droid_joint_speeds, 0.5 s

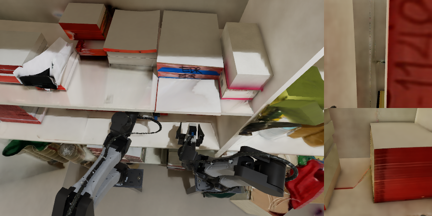R joints 68 77 6 53 72 15, 230 -87 137, 99 -8 -9, -8 -100 2, 82. L joints -16 47 18 33 -2 90, 315 145 274, 97 -25 7, 7 -2 -100, 77. Camera -96 39 887, 48 1 -87, 5 -100 1

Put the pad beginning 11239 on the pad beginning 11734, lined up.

[0.00, 0.00, 0.00, 0.00, 0.00, 0.00, 0.11, 0.00, 0.00, 0.00, -0.02, 0.00, 0.00, 0.16]
